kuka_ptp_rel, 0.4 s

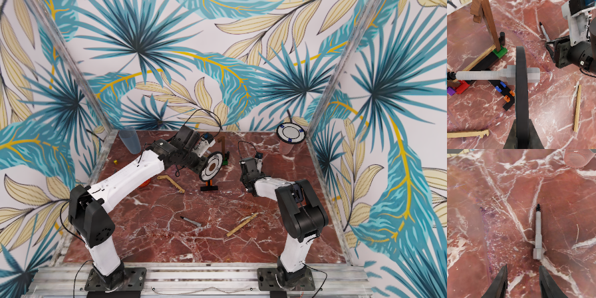R joints 20 104 53 1 25 30, 427 -223 56, 68 -20 -70, -31 -95 -3, 36. L joints -37 105 98 -48 9 0, 367 -3 219, 36 -46 -81, -66 -74 13, 9. Camera -110 -60 911, 63 -2 -78, 0 -100 2

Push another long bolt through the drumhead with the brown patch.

R: PTP_REL {A1 -0.06, A2 0.29, A3 -0.09, A4 0.39, A5 0.16, A6 -0.30}
R: GRIP(37.3)
L: PTP_REL {A1 0.00, A2 0.00, A3 0.00, A4 0.00, A5 0.10, A6 0.00}
L: GRIP(0.0)
